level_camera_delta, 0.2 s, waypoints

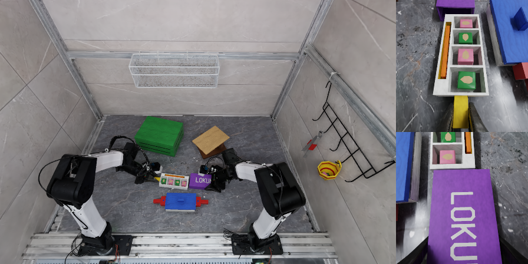R 60 857 407, -65 76 8, 11 -1 99, 70. L -196 844 414, 69 72 -6, -7 -1 -100, 15. Camera 877, 1 76 65, 100 -1 0

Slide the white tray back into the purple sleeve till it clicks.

R503506496499500498490 L497485497502489511485
